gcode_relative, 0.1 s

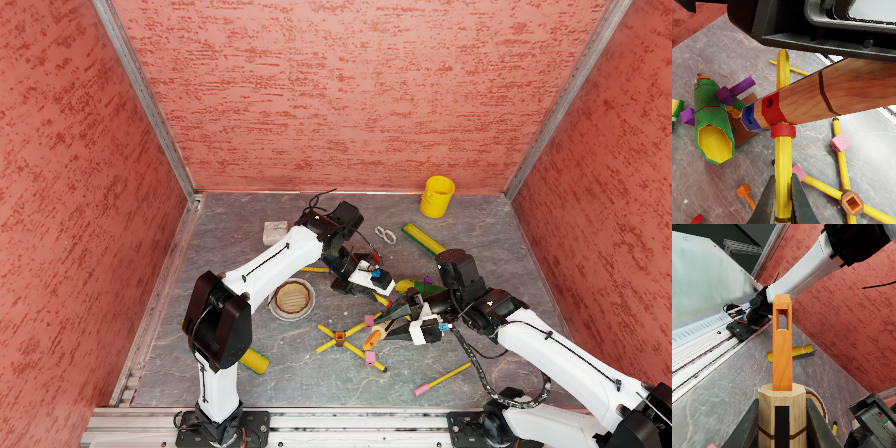R 142 -38 242, -26 94 -23, 73 35 58, 28. L 242 -32 189, -30 -64 -70, -81 57 -17, 11. Camera -116 61 883, 63 -1 -77, 0 -100 1

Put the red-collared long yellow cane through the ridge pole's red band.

T1 G91 G1 X-0.2 Y-0.1 Z-0.3 A-0.1 B0.2 C0.0 S0.0
T2 G91 G1 X-0.2 Y0.4 Z0.2 A0.0 B0.0 C0.0 S0.0
